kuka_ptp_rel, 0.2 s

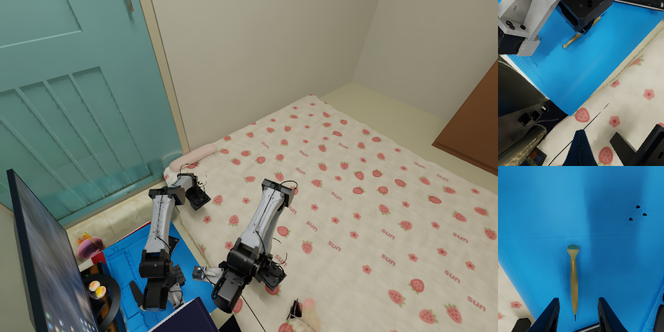R joints 49 143 130 -81 2 -31, 308 102 44, -2 -6 -100, 99 -17 -1, 39. L joints 19 59 47 -67 28 67, 194 234 132, 30 -38 -87, -77 -64 1, 0. Camera 283 483 997, -46 -49 -74, -73 68 0

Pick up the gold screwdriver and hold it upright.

R: PTP_REL {A1 0.07, A2 0.03, A3 -0.09, A4 0.05, A5 -0.07, A6 0.13}
R: GRIP(39.7)
L: PTP_REL {A1 -0.03, A2 0.16, A3 0.04, A4 0.26, A5 0.17, A6 -0.13}
